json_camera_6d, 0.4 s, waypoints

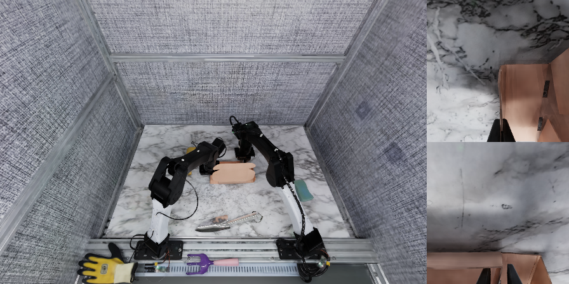R 166 114 998, 1 73 69, 100 -5 4, 16. L -20 169 954, -1 54 84, 100 -3 3, 2. Camera 881, 0 -64 -77
{"right": {"position": [0.166, 0.114, 0.998], "rotation": [-0.058, -0.687, 0.725, 0.998, -0.046, 0.036], "gripper": 0.016}, "left": {"position": [-0.020, 0.169, 0.954], "rotation": [-0.045, -0.842, 0.538, 0.999, -0.033, 0.033], "gripper": 0.002}}

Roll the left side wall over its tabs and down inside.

{"right": {"position": [0.170, 0.126, 0.985], "rotation": [-0.058, -0.652, 0.756, 0.998, -0.046, 0.037], "gripper": 0.016}, "left": {"position": [-0.021, 0.170, 0.953], "rotation": [-0.048, -0.841, 0.538, 0.999, -0.032, 0.039], "gripper": 0.000}}
